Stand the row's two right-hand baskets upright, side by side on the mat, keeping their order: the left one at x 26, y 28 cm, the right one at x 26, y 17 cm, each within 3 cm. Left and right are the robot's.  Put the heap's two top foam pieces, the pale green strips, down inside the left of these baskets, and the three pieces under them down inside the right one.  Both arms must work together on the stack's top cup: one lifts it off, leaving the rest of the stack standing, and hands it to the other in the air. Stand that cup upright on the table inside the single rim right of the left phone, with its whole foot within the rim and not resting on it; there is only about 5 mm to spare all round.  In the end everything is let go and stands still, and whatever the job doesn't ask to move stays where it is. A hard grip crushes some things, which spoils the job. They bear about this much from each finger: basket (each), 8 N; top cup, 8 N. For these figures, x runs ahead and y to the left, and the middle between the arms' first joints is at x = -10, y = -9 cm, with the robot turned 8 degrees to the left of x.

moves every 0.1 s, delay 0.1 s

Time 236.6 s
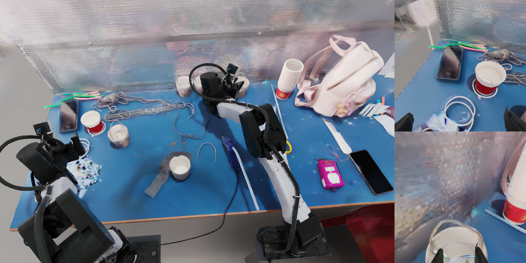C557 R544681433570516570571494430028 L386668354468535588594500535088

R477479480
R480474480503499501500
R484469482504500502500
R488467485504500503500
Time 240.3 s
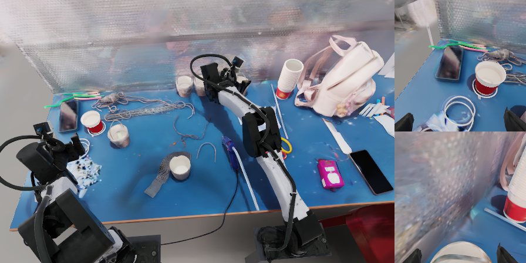C557 R549681439574525563565498424071 L386668354468535588594500535088

R500504499498499499495
R500504499498500499495
R500501499500500500495
R499498500501500500495
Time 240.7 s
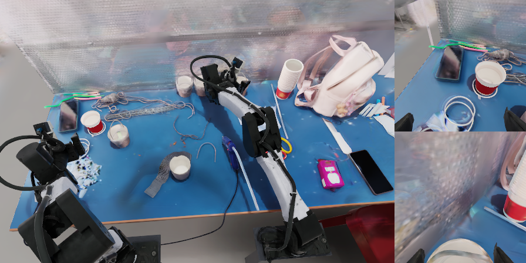C557 R549682439574525563566495425064 L386668354468535588594500535088

R499498500501500501495
R500498500500500500495
R500498500
hold
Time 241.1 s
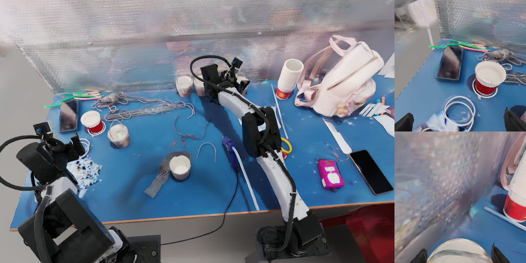C557 R549682439574525563566495425060 L386668354468535588594500535088

hold
R500498500501500500509
hold
hold
hold
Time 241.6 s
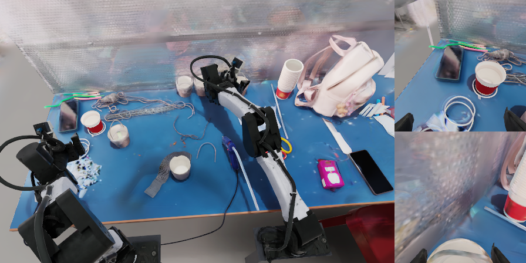C557 R548682439573525563566495425060 L386668354468535588594500535088

R498492499
R495485498
R492475496
R491467495
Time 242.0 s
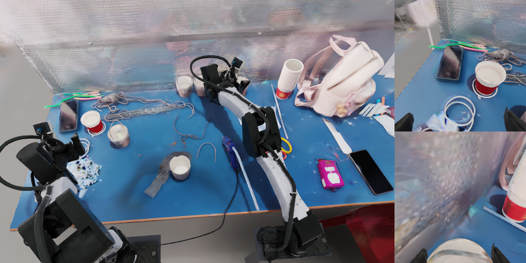C557 R549682438574526562566492425060 L386668354468535588594500535088

R489463496505500502500
R487463496507500503500
R487466497507500503500
R490468499508500503500
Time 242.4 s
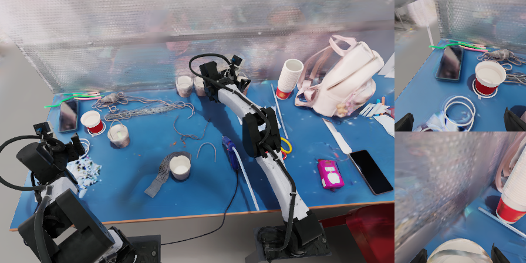C557 R548680437574528561566488426060 L386668354468535588594500535088

R492471500509500503500
R493476499507501502500
R494477498505501501500
R494475499506500502500
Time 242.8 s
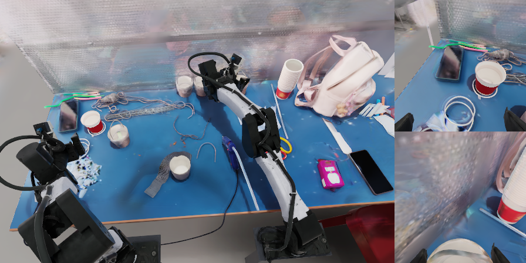C557 R547677437574527562566490425060 L386668354468535588594500535088

R494481499506500502500
R497487498503500501500
R499489498
R501492498
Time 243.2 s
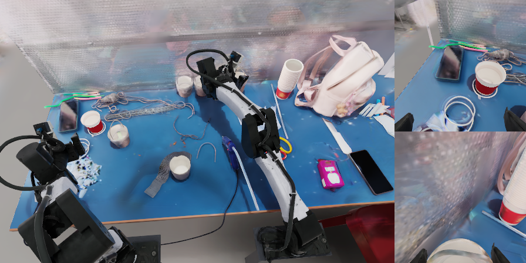C557 R545674437573526563566495425060 L386668354468535588594500535088

R502495499
R501498499
hold
R501503500
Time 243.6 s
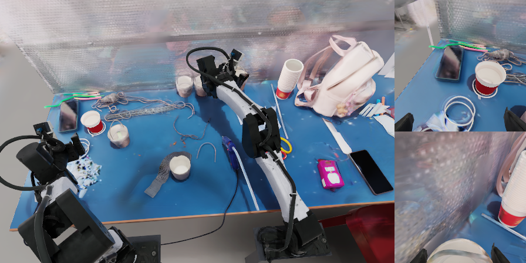C557 R546671437573525563566496425060 L386668354468535588594500535088

R501504500
R500503500
R500503500
R500502500
R500502500
R500502500
hold
R493501488
R486499476
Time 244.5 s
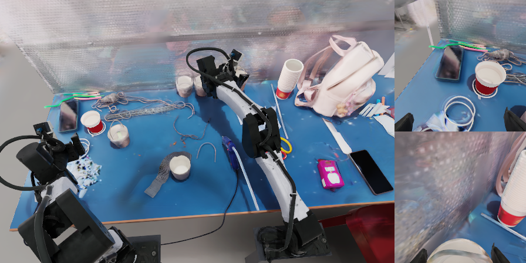C557 R546672436573526563566495425060 L386668354468535588594500535088

R477494469502498500500
R470486467505497501500
R468484470505492502500
R468487473505489502500
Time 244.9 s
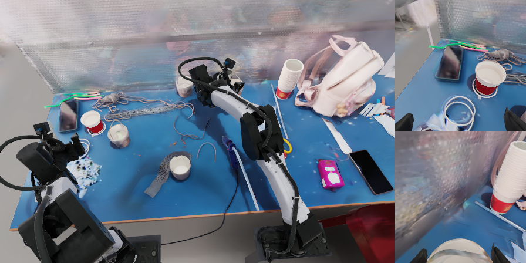C557 R539673426571526565569492428060 L386668354468535588594500535088

R468492476502484500500
R465497478498480498500
R461501480494475496500
R458503482493473495500
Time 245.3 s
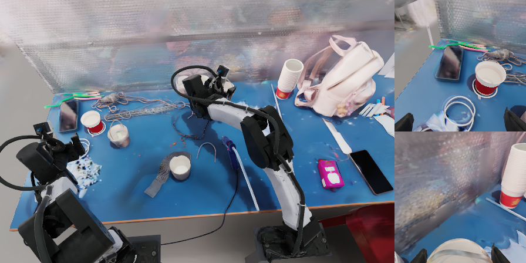C557 R528669417560523577579502438060 L386668354468535588594500535088

R456504483493471495500
R455504484494470495500
R453504484495469495500
R452503484496469495500
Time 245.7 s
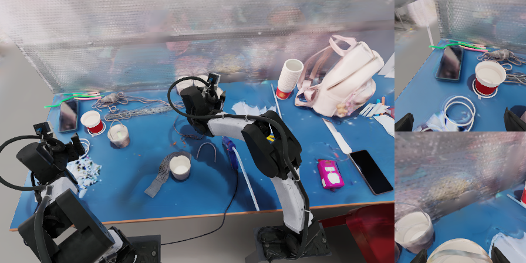C557 R517670410538523589592500461060 L386668354468535588594500535088

R451502483496469496500
R450502482497468497500
R449500482498468498500
R448500481498468498500
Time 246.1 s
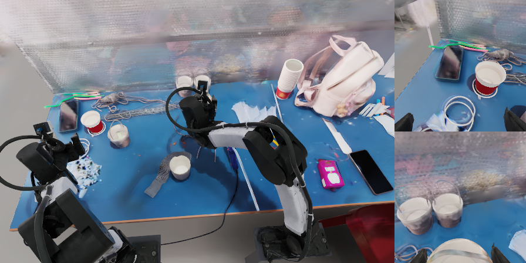C557 R504670403513525596599498487060 L386668354468535588594500535088

R448500480499468498500
R447500479499467498500
R447500478500467498500
R447499478500467499500
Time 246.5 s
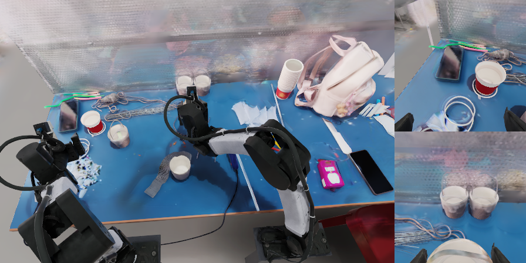C557 R492671396486527595599497515060 L386668354468535588594500535088

R447499476500467499500
R447498475500467500500
R447497473501467500500
R447497472501466500500
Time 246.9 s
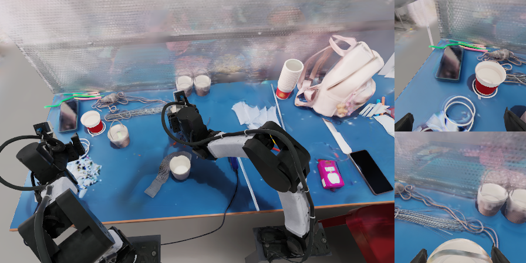C557 R479672390461529588591497541060 L386668354468535588594500535088

R448500472502466500500
R448502472502466501500
R448507473502466501500
R449513474501467500500
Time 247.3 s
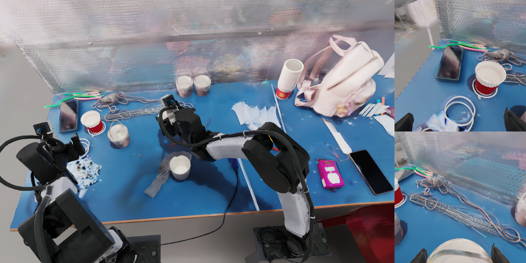C557 R467671383438528573576499565060 L386668354468535588594500535088

R459516479501474499500
R465521480500477499500
R468520482500478500500
R469519484501479500500
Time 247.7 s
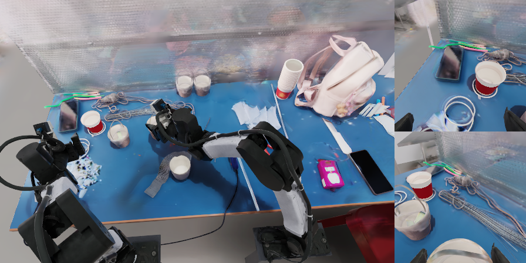C557 R458673377423528558560499580060 L386668354468535588594500535088

R474517486501482500500
R477516489501485500500
R480515490501487500500
R481516491501488500500
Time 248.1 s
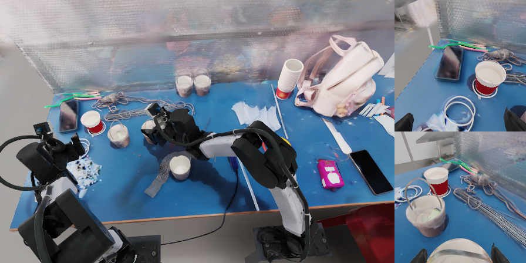C557 R453676374417528548550500587060 L386668354468535588594500535088

R484516492501490500500
R486517493501491500500
R487518495501493500500
R488519495501493500500
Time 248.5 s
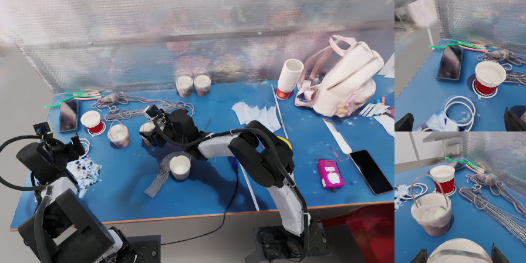C557 R452678373415528544546500589060 L386668354468535588594500535088

R489517496501494500500
R490514495501494500500
R490512496501494500500
R490512496500494500500
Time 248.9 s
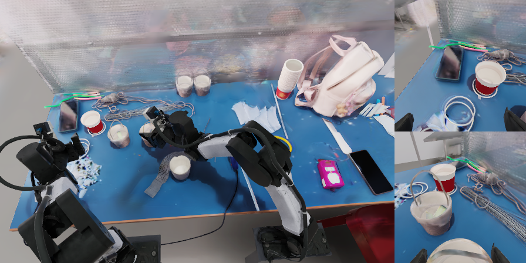C557 R451679373414527544545500589060 L386668354468535588594500535088

R490512496500495499500
R491512496500495499500
R493511496500496499500
R495506497501497500500
